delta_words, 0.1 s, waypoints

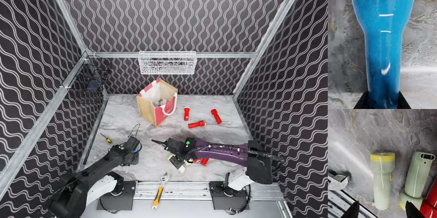R 79 796 263, -12 98 14, 72 -1 70, 60. L -197 861 286, 0 98 21, 100 0 -1, 35. Camera 891, 0 78 63, 100 0 0

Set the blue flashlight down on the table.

R down 15 cw 1 open 1 L left 2 near 2 tipaway 0 close 35
